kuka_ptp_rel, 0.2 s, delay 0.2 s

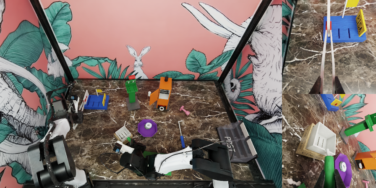R joints 79 112 58 9 51 -14, 208 100 85, 85 28 -45, 53 -47 71, 16. L joints 24 83 46 -13 15 20, 359 407 115, 67 0 -74, -3 -100 -3, 22. Camera -129 65 887, 64 -1 -77, 0 -100 2

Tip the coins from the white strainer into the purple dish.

R: PTP_REL {A1 -0.04, A2 0.94, A3 0.10, A4 0.25, A5 0.23, A6 0.29}
R: GRIP(0.0)
L: GRIP(8.8)
